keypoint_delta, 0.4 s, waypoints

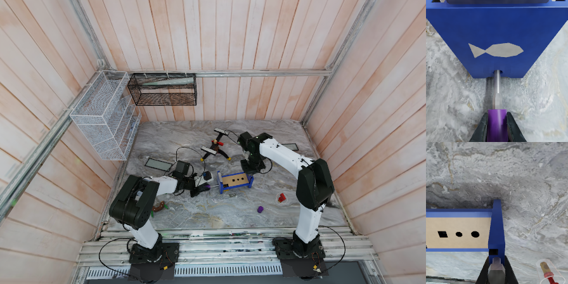R 180 785 435, 1 100 -1, 98 -1 20, 12. L -34 854 395, 75 64 16, 20 0 -98, 20. Camera 880, 0 78 63, 100 0 0

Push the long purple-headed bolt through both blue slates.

R500500500511500503489500498 L509497501496502514501501488
